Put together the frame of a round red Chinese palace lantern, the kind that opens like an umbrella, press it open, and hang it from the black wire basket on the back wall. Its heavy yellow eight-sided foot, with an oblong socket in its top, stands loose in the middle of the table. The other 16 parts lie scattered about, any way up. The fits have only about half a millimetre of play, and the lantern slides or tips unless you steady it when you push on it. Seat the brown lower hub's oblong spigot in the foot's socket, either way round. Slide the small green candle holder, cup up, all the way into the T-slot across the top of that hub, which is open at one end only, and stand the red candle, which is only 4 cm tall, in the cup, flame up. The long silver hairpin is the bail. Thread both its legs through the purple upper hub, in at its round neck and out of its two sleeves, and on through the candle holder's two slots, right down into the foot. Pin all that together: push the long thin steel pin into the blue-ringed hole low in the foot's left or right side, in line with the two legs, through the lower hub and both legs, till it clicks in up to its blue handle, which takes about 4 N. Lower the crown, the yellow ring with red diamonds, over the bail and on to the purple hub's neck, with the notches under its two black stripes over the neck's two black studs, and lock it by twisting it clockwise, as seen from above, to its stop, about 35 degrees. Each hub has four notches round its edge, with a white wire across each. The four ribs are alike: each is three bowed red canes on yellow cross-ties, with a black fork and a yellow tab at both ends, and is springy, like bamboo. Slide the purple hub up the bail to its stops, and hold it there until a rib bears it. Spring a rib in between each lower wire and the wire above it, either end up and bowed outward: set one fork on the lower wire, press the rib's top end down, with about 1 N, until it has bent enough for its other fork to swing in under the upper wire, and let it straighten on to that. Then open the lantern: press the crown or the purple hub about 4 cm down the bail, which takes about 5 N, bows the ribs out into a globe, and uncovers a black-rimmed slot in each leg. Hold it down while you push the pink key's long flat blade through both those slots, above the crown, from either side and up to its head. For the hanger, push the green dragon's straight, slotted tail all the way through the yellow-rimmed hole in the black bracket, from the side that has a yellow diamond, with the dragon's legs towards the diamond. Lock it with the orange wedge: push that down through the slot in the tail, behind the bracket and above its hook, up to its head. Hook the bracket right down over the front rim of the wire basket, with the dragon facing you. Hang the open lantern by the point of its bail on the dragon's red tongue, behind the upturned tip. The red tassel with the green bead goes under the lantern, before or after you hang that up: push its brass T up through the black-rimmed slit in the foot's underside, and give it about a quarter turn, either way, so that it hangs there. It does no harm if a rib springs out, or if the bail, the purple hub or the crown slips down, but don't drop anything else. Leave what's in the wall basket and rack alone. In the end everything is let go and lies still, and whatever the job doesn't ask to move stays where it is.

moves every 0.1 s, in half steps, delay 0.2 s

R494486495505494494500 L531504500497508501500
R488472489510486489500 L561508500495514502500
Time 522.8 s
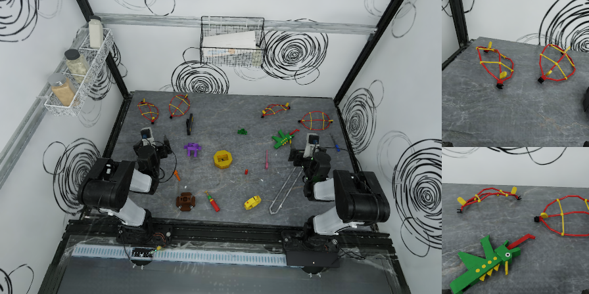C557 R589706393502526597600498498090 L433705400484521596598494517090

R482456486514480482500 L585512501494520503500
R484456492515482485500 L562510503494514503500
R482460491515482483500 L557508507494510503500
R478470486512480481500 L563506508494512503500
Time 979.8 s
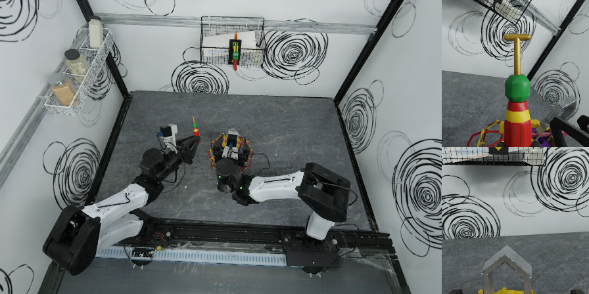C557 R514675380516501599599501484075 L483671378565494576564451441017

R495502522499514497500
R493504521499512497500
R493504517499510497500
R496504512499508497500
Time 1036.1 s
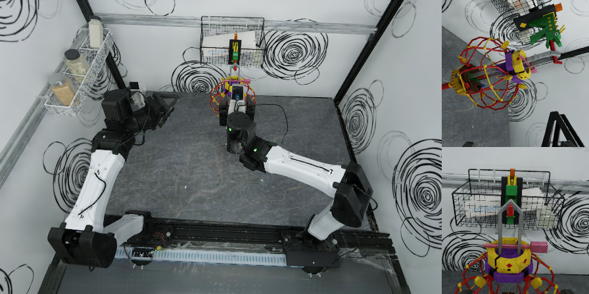C557 R516638395503498600600499497062 L466640388565522573541410490059

R496500503
R496500503
hold
hold
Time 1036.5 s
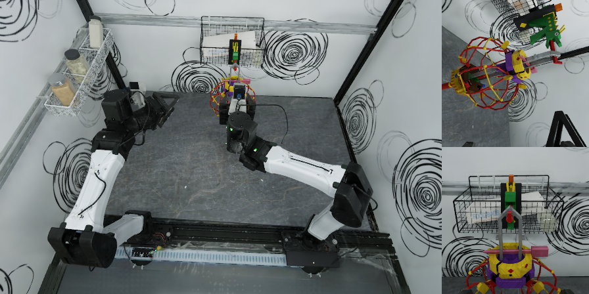C557 R516637395503497600600501497062 L466640388565522573541410490059

hold
hold
hold
hold
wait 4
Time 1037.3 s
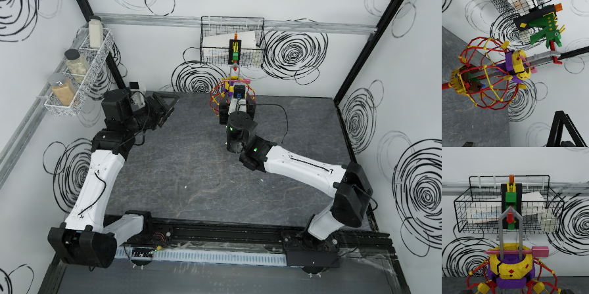C557 R515637395503497600600501497062 L466640388565522573541410490059

hold
hold
hold
hold
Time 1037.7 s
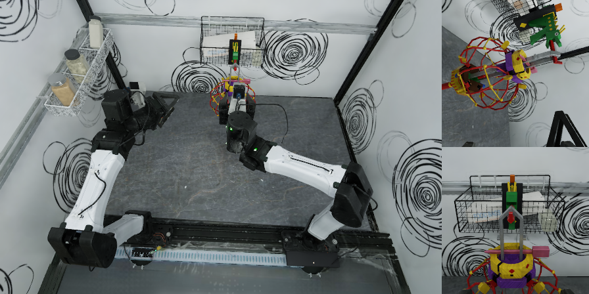C557 R515637395503497600600501497062 L466640388565522573541410490059

done
